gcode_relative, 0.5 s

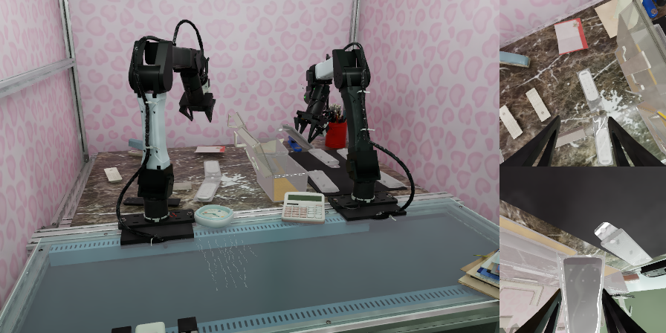R 328 -226 129, -24 43 -87, -84 -55 -4, 53. L 370 137 210, 47 -21 -86, -43 -90 -1, 65. Camera -1050 275 520, 92 -20 -32, -21 -98 0

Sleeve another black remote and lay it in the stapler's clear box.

T1 G91 G1 X61.1 Y30.6 Z41.0 A-15.8 B-17.0 C26.5 S12.1
T2 G91 G1 X14.6 Y116.6 Z-59.9 A-1.5 B-2.2 C19.5 S65.9
